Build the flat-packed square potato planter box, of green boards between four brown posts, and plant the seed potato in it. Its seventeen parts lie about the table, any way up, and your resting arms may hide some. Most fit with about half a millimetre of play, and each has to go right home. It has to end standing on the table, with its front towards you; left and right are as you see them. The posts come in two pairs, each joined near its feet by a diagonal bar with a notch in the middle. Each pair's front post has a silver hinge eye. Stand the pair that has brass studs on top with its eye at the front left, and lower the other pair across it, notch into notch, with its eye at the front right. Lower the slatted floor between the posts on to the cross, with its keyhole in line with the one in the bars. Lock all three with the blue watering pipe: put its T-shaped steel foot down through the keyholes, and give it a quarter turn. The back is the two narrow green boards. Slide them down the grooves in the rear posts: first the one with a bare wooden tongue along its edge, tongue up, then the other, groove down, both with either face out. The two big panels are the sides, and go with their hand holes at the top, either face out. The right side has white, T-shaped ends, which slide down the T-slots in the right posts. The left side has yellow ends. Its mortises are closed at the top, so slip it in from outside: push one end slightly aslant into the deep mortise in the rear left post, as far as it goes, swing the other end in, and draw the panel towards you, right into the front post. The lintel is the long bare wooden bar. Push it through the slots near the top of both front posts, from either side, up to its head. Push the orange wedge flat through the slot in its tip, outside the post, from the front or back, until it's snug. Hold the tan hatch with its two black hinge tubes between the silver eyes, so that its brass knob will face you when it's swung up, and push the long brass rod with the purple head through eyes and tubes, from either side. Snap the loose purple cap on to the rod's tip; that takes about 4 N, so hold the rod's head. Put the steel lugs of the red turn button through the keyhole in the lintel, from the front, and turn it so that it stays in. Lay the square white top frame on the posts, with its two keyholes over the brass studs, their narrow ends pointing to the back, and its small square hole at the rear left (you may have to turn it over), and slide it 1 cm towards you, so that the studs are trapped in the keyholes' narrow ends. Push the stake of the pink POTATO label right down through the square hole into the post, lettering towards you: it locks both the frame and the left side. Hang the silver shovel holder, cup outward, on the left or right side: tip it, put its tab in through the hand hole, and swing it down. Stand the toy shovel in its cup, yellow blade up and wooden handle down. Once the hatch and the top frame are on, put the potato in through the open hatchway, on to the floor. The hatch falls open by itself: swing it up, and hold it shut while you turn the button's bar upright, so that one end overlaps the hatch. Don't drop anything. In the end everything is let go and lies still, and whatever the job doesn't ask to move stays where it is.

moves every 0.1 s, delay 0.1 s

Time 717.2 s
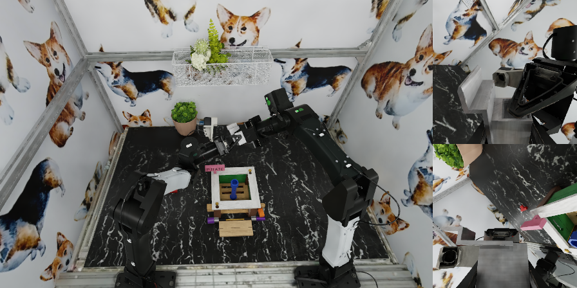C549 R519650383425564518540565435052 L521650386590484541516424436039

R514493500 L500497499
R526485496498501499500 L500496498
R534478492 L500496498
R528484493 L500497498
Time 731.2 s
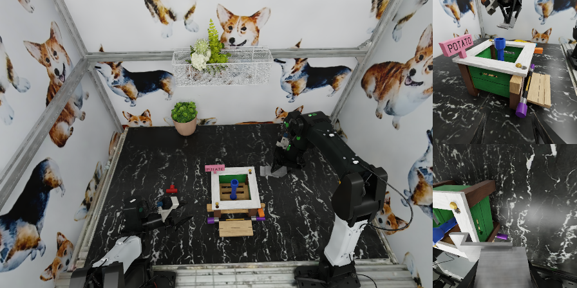C549 R558678363468594487595532498046 L476689333591517539539501408051

R504544476488491496490 L502503495499503499500
R503538479489493497490 L502502496
R501528482490495498490 L502502497
R496523483490496499490 L501501498
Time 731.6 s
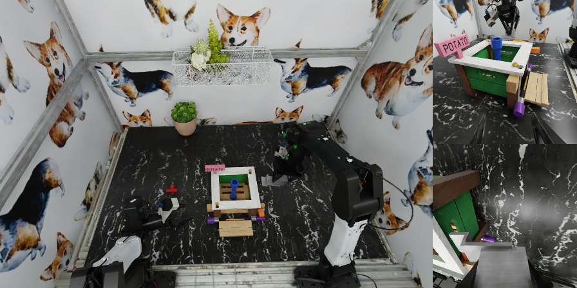C549 R560688360473594482596529504046 L476690332591516537537501407051

R493521483490497499490
R491522481489498499490
R492522480488498499490
R493522480487500498490
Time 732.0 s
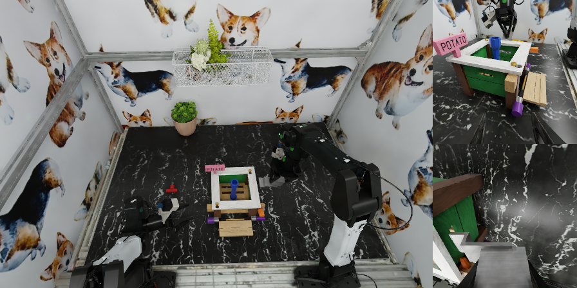C549 R557691361473595483595529508046 L476690332592516536537500407051

R494521480487500498490
R494521480487501498490
R495520479487501498490
R498518479487501498490
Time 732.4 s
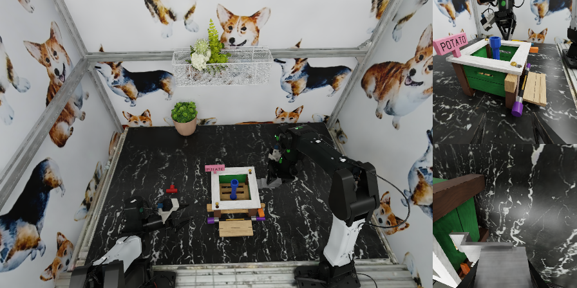C549 R555693361473595483595529508046 L476690332592516536537500407051

R500516479487501498490
R501515478487500498490
R501515478487500498490
R501515478487500498490
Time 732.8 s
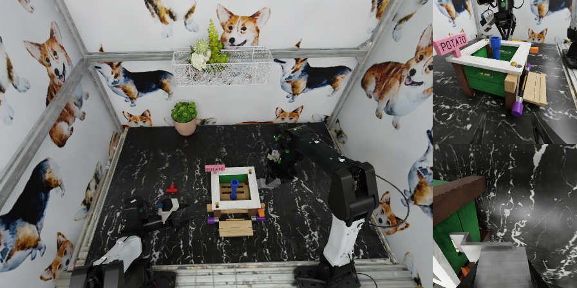C549 R554694361473595483596529508046 L476690332592516536537500407051

R501512481488500499490
R501506485491501500490
R500500490495501500490
R500498494
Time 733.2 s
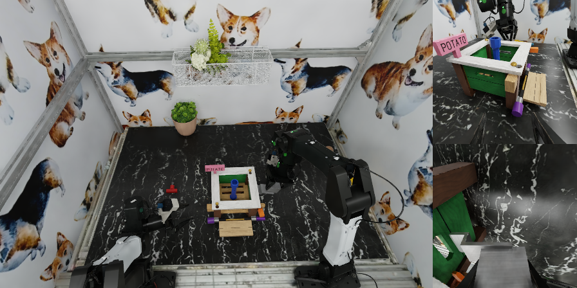C549 R555698357475593475596527505046 L476690332592516536537500407051

R500497497
R500498499
hold
hold
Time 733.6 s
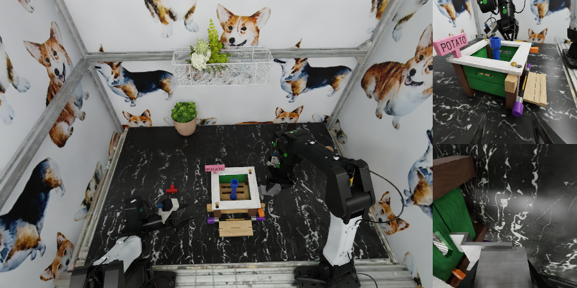C549 R555697356475593473596527504046 L476690332592516536537500407051

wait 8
R497497500
R495496500
R492495499501499499490
R492494500
R495494501
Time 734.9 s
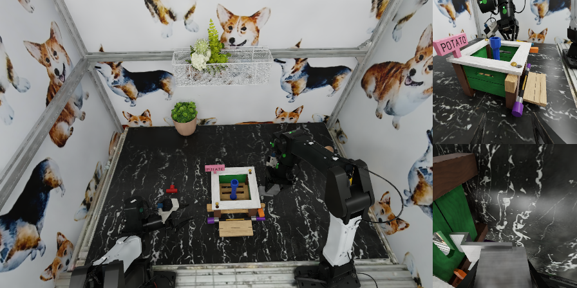C549 R553697355475593472596527505046 L476690332592516536537500407051

R498494504
R500494505
R500495505
R500495504
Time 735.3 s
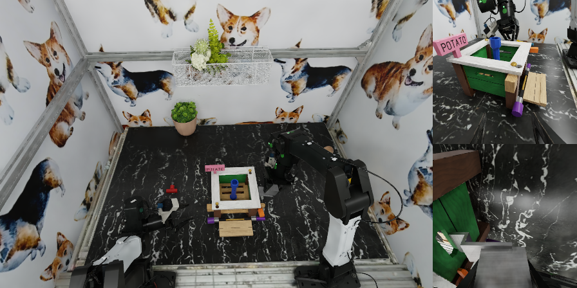C549 R552697354476593472596527505046 L476690332592516536537500407051

R500496504
R500496503
R501498502
hold
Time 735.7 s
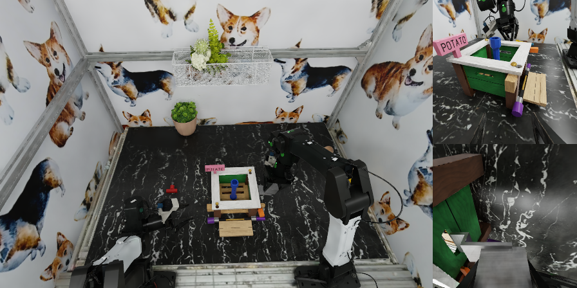C549 R552696355475593473596527505046 L476690332592516536537500407051

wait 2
R498499501
R496498502
R492497502
R490497500
R491499499
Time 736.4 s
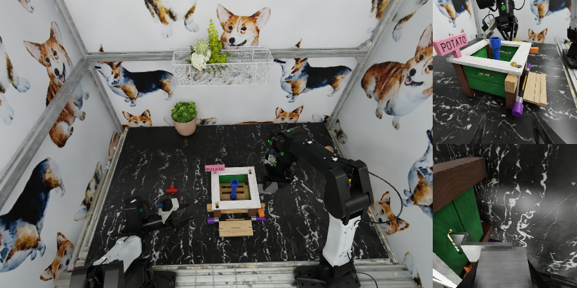C549 R551695356475593474596527505046 L476690332592516536537500407051

R491501498
R490501499
R488501499
R488500500
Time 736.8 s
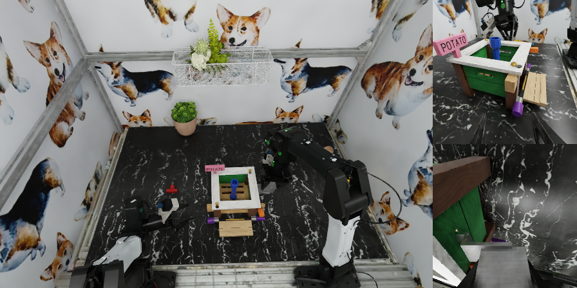C549 R549694356477594475597525505046 L476690332592516536537500407051

R490501500
R490502500
R490503500499499503490
R490503500499499503490
